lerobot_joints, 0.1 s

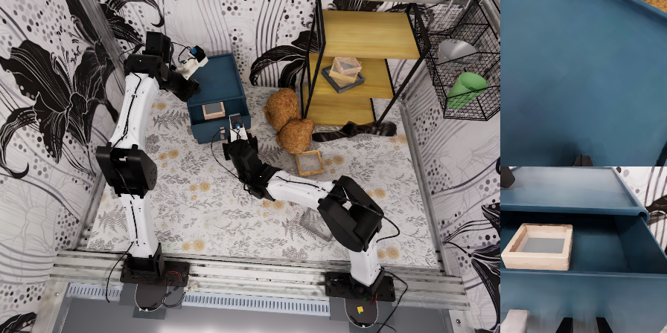R joints 54 117 76 25 36 9, 415 93 181, 93 29 -22, 30 -95 2, 14. L joints -1 125 134 -69 26 32, 520 223 238, 45 -42 -79, -67 -75 1, 0. Camera -87 18 922, 45 3 -89, 6 -100 0
{"right_j1.pos": 53.6, "right_j2.pos": 116.7, "right_j3.pos": 75.8, "right_j4.pos": 24.6, "right_j5.pos": 35.9, "right_j6.pos": 8.7, "right_grip.pos": 15, "left_j1.pos": -0.8, "left_j2.pos": 125.1, "left_j3.pos": 134.4, "left_j4.pos": -68.6, "left_j5.pos": 25.7, "left_j6.pos": 32.3, "left_grip.pos": 0}

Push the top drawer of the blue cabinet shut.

{"right_j1.pos": 50.3, "right_j2.pos": 123.5, "right_j3.pos": 87.2, "right_j4.pos": 21.5, "right_j5.pos": 32.2, "right_j6.pos": 6.7, "right_grip.pos": 14, "left_j1.pos": -0.8, "left_j2.pos": 126.8, "left_j3.pos": 133.2, "left_j4.pos": -72.3, "left_j5.pos": 24.3, "left_j6.pos": 32.4, "left_grip.pos": 0}
